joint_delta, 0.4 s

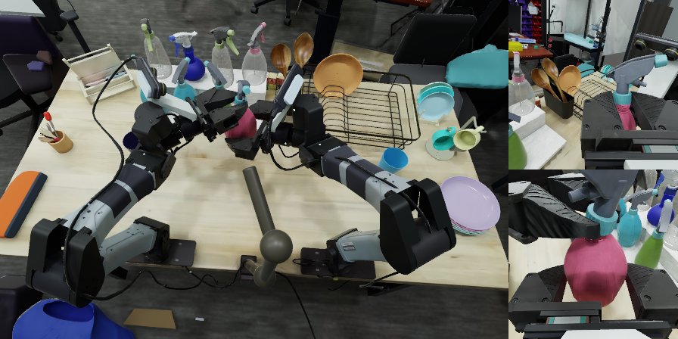R joints 30 75 43 12 -39 -13, 287 51 236, 32 91 -26, 94 -33 -1, 84. L joints -15 54 31 33 40 -16, 289 42 335, 56 -82 12, -83 -54 17, 28. Camera -186 -20 849, 49 2 -87, 7 -100 1

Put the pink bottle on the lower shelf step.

R504496499504503501459 L532473487498546491472
